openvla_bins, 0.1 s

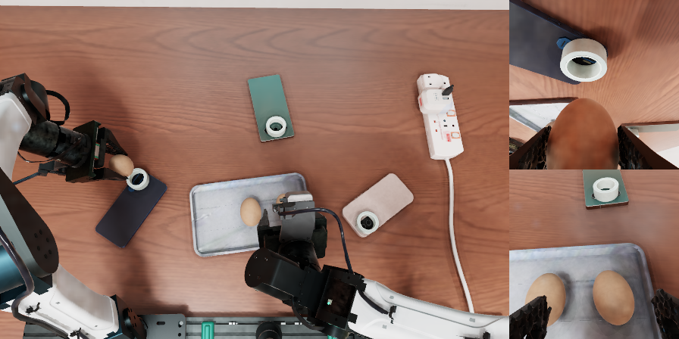R 58 83 702, -13 -57 81, 99 -13 7, 72. L -256 -7 726, 53 26 81, -3 -95 32, 43. Camera 785, 1 -32 -95

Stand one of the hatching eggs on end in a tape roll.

128 128 128 128 129 128 193 128 129 128 127 128 128 103
